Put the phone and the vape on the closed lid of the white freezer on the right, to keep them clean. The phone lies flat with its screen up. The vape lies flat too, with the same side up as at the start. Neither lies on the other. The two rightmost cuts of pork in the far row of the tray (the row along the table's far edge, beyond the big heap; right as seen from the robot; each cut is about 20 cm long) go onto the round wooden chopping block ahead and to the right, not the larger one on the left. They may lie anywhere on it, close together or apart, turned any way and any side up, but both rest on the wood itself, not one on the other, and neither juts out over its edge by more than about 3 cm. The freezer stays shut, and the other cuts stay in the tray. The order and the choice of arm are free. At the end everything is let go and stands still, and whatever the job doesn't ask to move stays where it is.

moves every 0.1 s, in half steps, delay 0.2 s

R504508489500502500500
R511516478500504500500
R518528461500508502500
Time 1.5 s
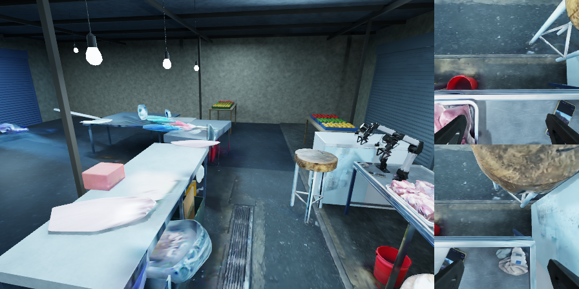C517 R917695878454588511520498598092 L898695764454588511519498598092

R522526448501510506500
R525524441502514510500
R523526442504520512500
R523532442502522512500
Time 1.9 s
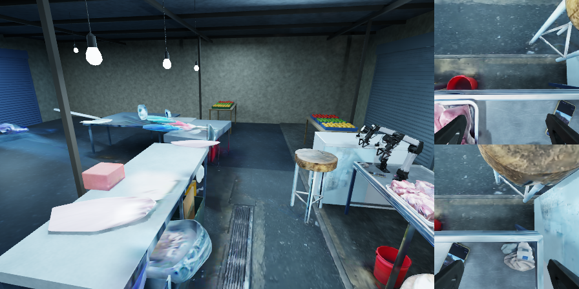C517 R921701871458590510520499598092 L898695764454588511519498598092

R522534444502524512500
R523534450502528512500
R523534450502530512500
R523534450502530512500
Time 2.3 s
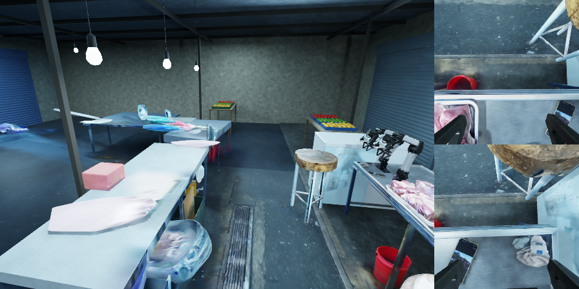C517 R926708859457590512523498597092 L898695764454588511519498598092

R523536452502532512500
R523536452502532514500
R523536454500534514500
R523536454500534514500
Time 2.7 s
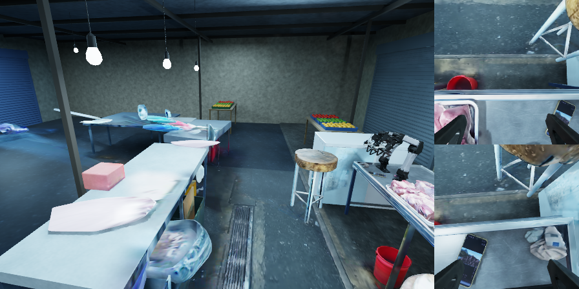C517 R931716847457589516528497596092 L898695764454588511519498598092

R523536456500536514500
R525540454502534512500
R525544456504534510500
R528546457504534510500
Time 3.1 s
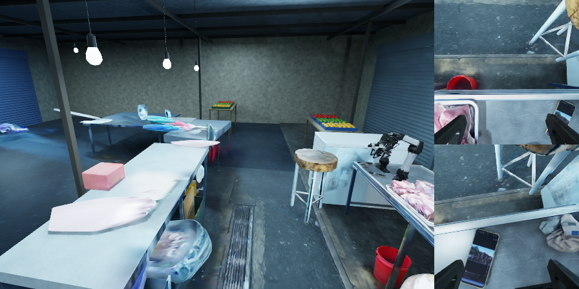C517 R935722836455587518535499594092 L898695764454588511519498598092

R530546459504532510500
R530544457504530510500
R528546457504530510500
R526550457506528509500
